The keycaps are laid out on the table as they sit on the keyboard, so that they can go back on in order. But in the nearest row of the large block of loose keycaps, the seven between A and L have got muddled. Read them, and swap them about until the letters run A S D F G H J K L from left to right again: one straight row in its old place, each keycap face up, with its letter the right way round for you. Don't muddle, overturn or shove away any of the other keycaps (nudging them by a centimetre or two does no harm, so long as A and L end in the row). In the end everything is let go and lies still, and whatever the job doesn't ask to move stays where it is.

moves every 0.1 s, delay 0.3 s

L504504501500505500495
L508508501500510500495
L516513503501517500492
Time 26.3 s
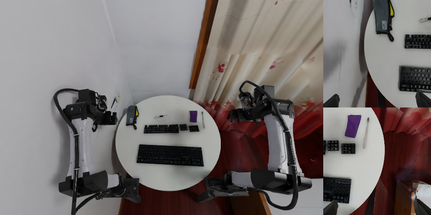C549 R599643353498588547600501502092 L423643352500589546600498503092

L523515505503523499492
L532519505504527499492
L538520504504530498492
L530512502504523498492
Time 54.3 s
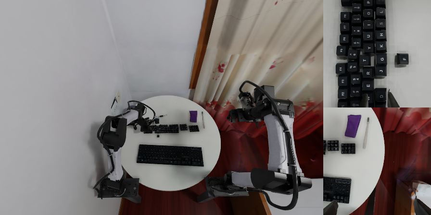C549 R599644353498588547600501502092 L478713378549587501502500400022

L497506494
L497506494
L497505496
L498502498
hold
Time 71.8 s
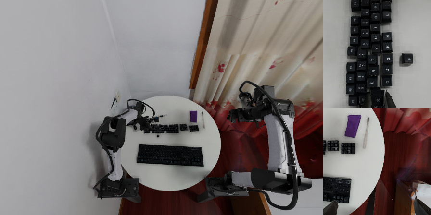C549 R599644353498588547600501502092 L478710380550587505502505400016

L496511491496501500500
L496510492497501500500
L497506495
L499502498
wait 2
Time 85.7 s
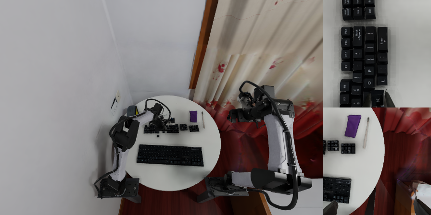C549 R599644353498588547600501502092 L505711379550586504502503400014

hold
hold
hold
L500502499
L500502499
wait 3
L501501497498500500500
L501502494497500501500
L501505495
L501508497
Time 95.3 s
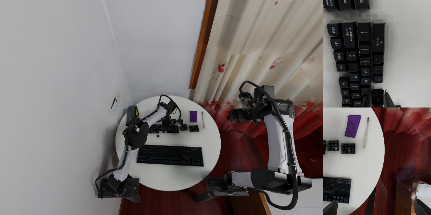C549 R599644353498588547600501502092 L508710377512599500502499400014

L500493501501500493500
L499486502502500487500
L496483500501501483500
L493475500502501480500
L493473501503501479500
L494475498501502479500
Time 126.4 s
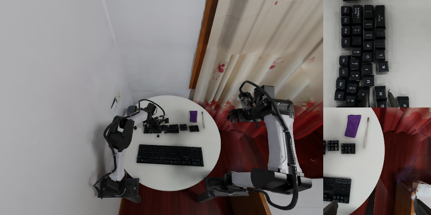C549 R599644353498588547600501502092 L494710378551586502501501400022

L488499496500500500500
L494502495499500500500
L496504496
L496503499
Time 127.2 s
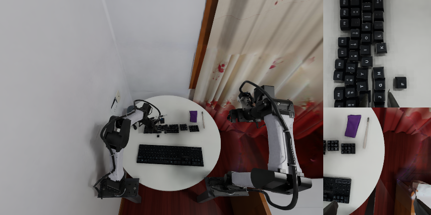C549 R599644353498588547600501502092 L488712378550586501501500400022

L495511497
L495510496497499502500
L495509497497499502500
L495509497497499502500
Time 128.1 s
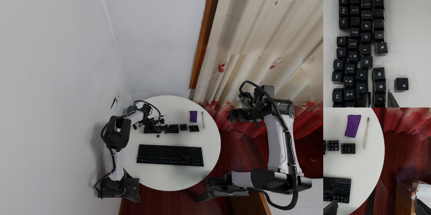C549 R599644353498588547600501502092 L488713377550586501501500400022

L497502500
hold
hold
hold
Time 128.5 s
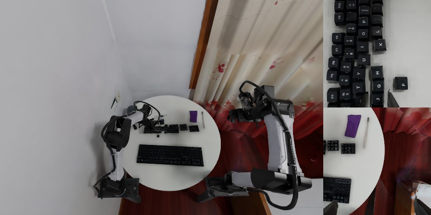C549 R599644353498588547600501502092 L487715377550587500502499400022

hold
hold
L500502500499500500500
L499505499
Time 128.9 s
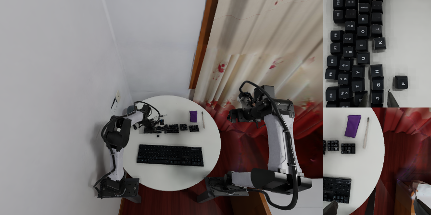C549 R599644353498588547600501502092 L486715377549587500502499400022

L499507499498500501500
L499506498
L500505499
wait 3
L501502499
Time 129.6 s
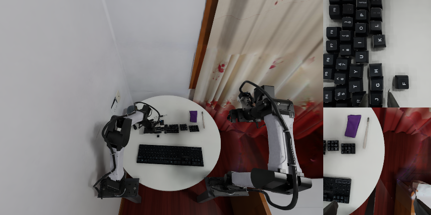C549 R599644353498588547600501502092 L486717377548588499502498400022

L501502499
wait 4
L500501500499500500495
L500501500499500500495
L501500500499500500492
L501498501500500500493
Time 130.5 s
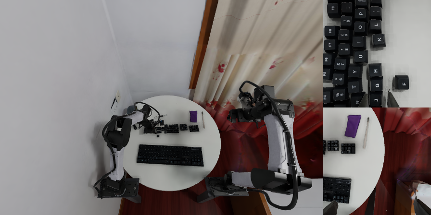C549 R599644353498588547600501502092 L486717376548588498502497400019

L501498501500500500494
L501498501500500500495
L501498501500500500495
L501498502500500499506
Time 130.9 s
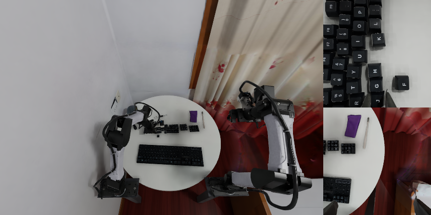C549 R599644353498588547600501502092 L486718376548588498502497400016

L501498502
L502488506504500498500
L504478509506500497500
L504472509507500497500
L504467510509500497500
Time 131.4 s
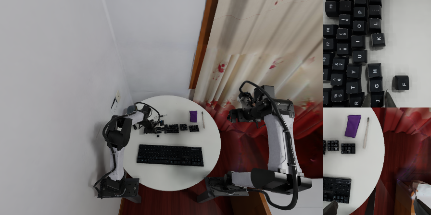C549 R599644353498588547600501502092 L486718376548588498502497400016

L508467509508500497500
L511470507507500497500
L520476505505500498500
L529481500503500498500
L526482501503500498500
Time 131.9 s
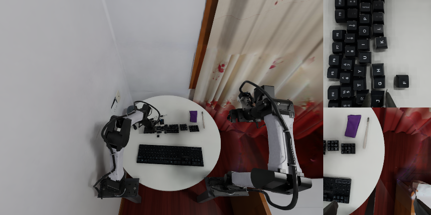C549 R599644353498588547600501502092 L486714378549587500502499400016

L522487500
L519491502501498499500
L519493502
L518495502
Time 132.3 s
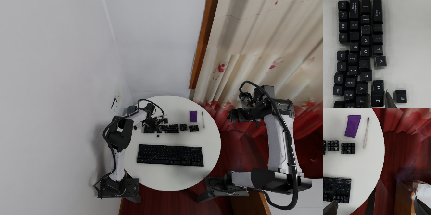C549 R599644353498588547600501502092 L494711377550587501500501400016

L512497502
L507501503
L505503504
L503505503
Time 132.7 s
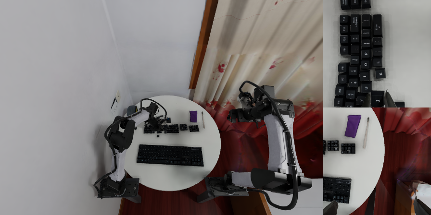C549 R599644353498588547600501502092 L499710377550587500501500400016

L503508501
L502509500
L501509498
L500507496
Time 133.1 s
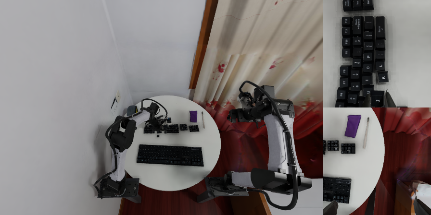C549 R599644353498588547600501502092 L500711379551586502502502400016

L500505496
L500505496
L500505496
L500505496
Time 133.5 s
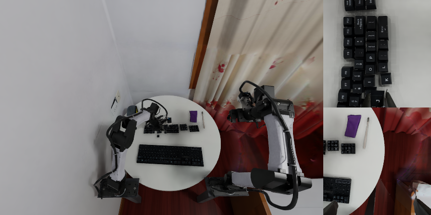C549 R599644353498588547600501502092 L500712379551586503502502400016

L500505495
L500503496
hold
hold
hold
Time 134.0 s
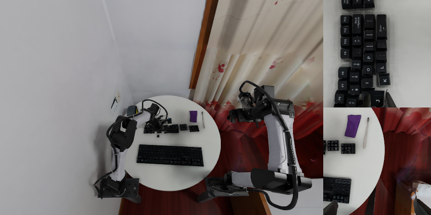C549 R599644353498588547600501502092 L500713378550586502502501400016

hold
L499502499499500501500
L499505499498500501500
L499508498
L499510497497500501500
L499511497497500501500
L499512497496500501500
L499509498497500501500
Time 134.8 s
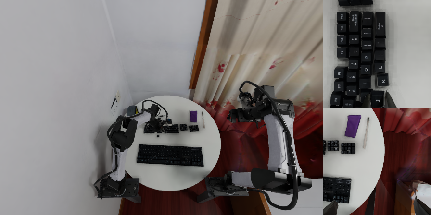C549 R599644353498588547600501502092 L500715378550587501502500400016

L499505499
hold
hold
hold
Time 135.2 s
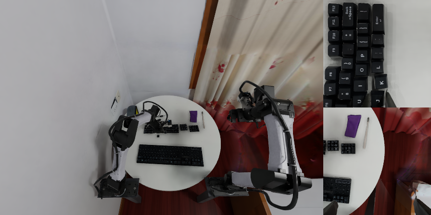C549 R599644353498588547600501502092 L499717377549587499502498400016

L500500500499500500514
L500500500499500500505
hold
L501499502
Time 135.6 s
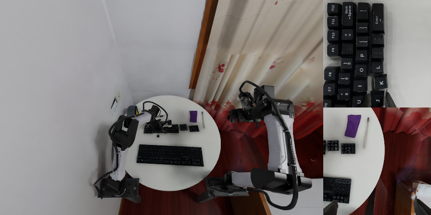C549 R599644353498588547600501502092 L499718377548587499502497400021

L502498502
L501497503
L501497503
L501497503
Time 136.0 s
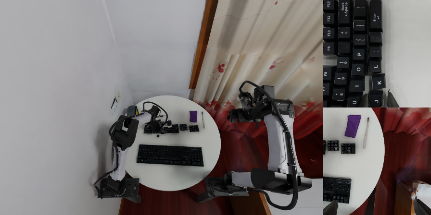C549 R599644353498588547600501502092 L499718376548588498502496400021

L501498502
L502489504503500498500
L504480506505500497500
L504475507506501497500
L504469508508500496500
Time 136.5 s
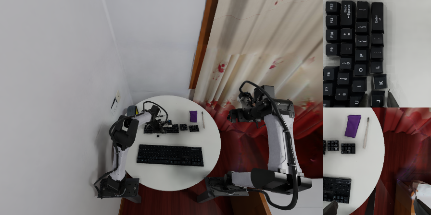C549 R599644353498588547600501502092 L499718377548588498502497400021

L500467504507500496509
L496467500507500497509
L488473490505501498505
L480481481
L474490476500501500500
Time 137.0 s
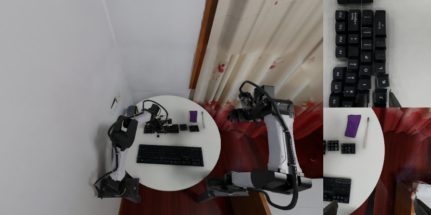C549 R599644353498588547600501502092 L500713378550587502502501400030

L474494478499501500500
L479495481
L487499486500502500500
L492502490
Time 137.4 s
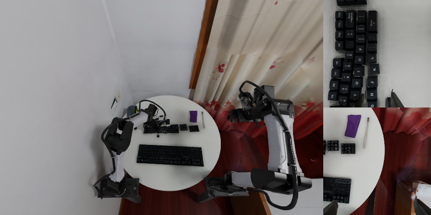C549 R599644353498588547600501502092 L494710373550587502503500400030

L495504493
L495504494
L496504495500501499500
L496506495
